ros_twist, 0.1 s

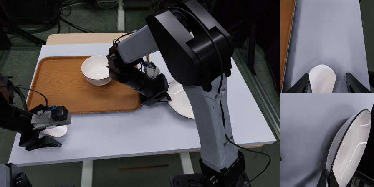R 283 -164 22, 0 -72 -70, 0 -70 72, 7. L 184 182 17, 2 -58 -81, -100 -1 -1, 63. Camera -84 -5 564, 59 -10 -80, -10 -99 5

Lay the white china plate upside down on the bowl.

right_twist: {linear: {x: 0.002, y: 0.002, z: 0.009}, angular: {x: -0.02, y: -0.04, z: -0.02}}
right_gripper: {position: 0.000}
left_twist: {linear: {x: 0.005, y: 0.004, z: 0.009}, angular: {x: 0.01, y: -0.01, z: 0.04}}
left_gripper: {position: 0.064}
